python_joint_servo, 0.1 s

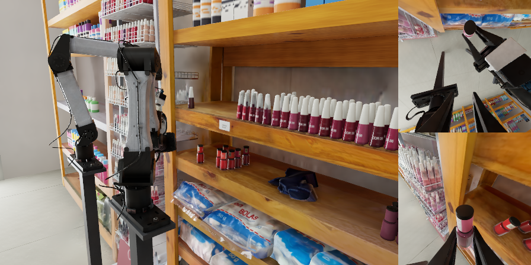R joints 53 104 23 61 13 -6, 273 74 78, 73 60 -33, 67 -72 17, 28. L joints -15 74 68 -83 17 -12, 181 128 186, -7 -28 -96, -6 -96 28, 34. Camera -273 -844 379, 59 78 -23, 80 -60 0
right.servo_j([0.926, 1.813, 0.405, 1.059, 0.225, -0.108])
right.gripper.move(0.028)
left.servo_j([-0.269, 1.295, 1.189, -1.455, 0.298, -0.205])
left.gripper.move(0.034)

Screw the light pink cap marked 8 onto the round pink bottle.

right.servo_j([0.997, 1.998, 0.514, 1.253, 0.548, 0.008])
right.gripper.move(0.015)
left.servo_j([-0.237, 1.270, 1.184, -1.396, 0.324, -0.293])
left.gripper.move(0.035)
